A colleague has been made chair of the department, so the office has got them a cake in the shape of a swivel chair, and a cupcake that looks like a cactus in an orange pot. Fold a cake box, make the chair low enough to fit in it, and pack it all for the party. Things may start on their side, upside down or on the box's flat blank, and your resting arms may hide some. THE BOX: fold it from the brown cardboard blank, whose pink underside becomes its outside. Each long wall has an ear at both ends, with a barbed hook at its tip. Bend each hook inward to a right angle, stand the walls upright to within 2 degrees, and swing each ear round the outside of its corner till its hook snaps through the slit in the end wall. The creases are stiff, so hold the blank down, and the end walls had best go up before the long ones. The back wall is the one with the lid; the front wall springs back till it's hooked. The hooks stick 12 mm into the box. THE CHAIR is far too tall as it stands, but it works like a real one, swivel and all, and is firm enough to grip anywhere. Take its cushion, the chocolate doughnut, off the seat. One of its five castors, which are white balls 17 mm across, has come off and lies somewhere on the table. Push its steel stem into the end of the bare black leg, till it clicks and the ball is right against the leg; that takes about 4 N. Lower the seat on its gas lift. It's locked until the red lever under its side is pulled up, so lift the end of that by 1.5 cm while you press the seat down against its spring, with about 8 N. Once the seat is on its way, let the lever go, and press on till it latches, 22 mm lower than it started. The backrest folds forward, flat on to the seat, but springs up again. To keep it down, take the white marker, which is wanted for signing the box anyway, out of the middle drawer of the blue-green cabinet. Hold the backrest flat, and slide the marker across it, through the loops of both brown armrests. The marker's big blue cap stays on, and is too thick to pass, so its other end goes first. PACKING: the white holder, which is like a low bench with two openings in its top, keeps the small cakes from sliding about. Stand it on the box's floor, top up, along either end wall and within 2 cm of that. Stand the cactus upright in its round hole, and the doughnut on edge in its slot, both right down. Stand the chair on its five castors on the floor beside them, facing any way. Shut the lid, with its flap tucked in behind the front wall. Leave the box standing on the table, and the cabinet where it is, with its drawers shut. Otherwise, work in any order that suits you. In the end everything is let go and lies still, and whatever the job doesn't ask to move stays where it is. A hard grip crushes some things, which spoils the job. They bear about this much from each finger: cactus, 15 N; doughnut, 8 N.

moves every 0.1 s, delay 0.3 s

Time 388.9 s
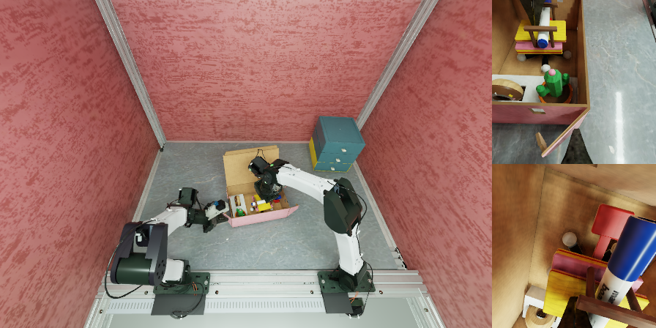C550 R522700366492599512549515414000 L483700341582555513520493402000

R508538486490500494500 L504490514506501498500
R508538486490500494500 L505490513505501498500
R508538486490500494500 L505491514505501498500
R508538486490500494500 L507491513505501498500
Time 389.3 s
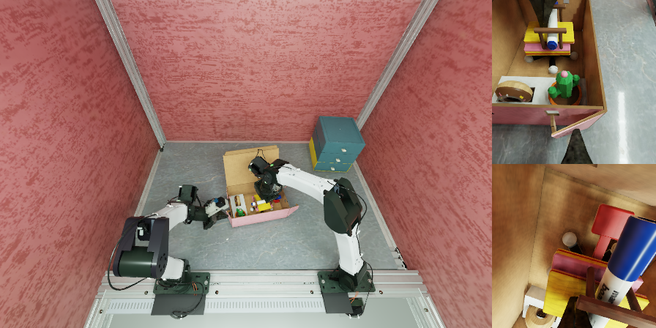C550 R522700366492599512549515414000 L482700344582555514520495402000

R508538486490500494500 L510489511505502497500
R508538486490500494500 L512486510506503495500
R508538486490500494500 L515483510507504494500
R508538486490500494500 L518479510508505492500
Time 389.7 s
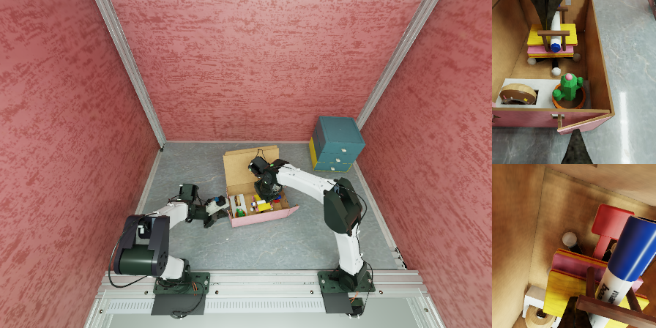C550 R522700366492599512549515414000 L483699345583555514520496402000

R508538486490500494500 L517480509508505492500
R508538486490500494500 L514481509507504492500
R507538486490500495500 L512482508506504493500
R507538486490500495500 L512482508507504493500
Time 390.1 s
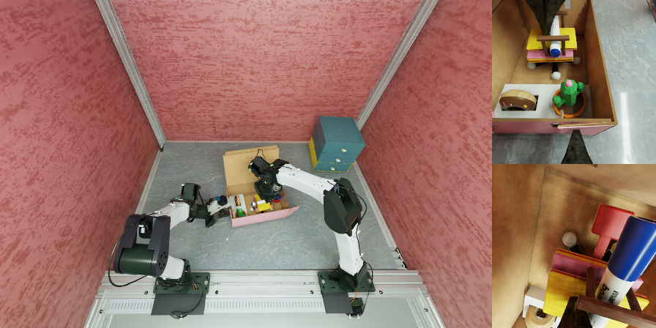C550 R522700366492599513549515414000 L485699346583554514519497402000

R507538486490500495500 L512482508507504493500
R507538486490500495500 L512482508507504493500
R507538486490500495500 L512482508507504493500
R507538486490500495500 L512482508507504493500
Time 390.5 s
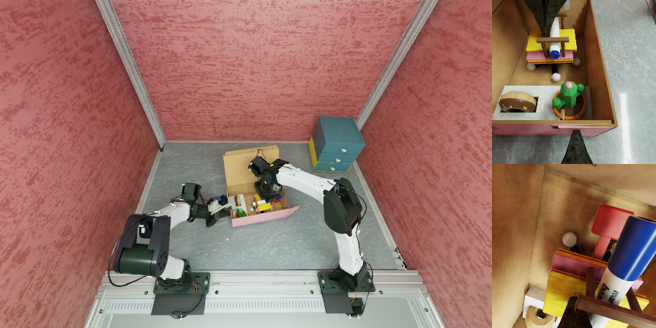C550 R522700366492599513549515414000 L485699346583554514519497402000

R506533488491500495500 L498486504506503495500
R505527490492500496500 L484491501505501497500
R505527490492500496500 L484491500504501497500
R504521493494500497500 L484492497503501500500
